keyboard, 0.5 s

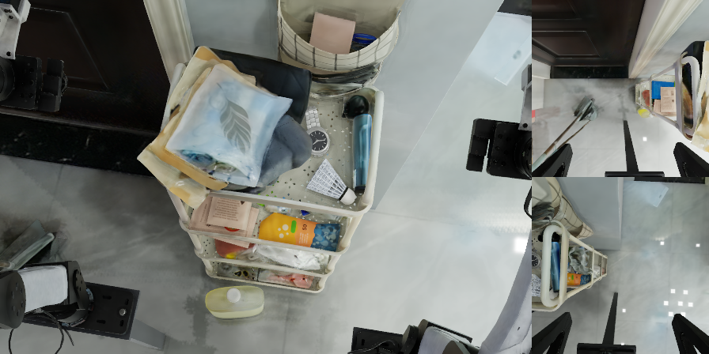R 330 777 305, 6 90 44, 99 0 -13, 95. L -329 768 404, 6 89 45, 99 1 -15, 95. Camera 1299, 0 95 32, 100 0 0

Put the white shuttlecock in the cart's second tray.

R> a53 f17 w2 x8
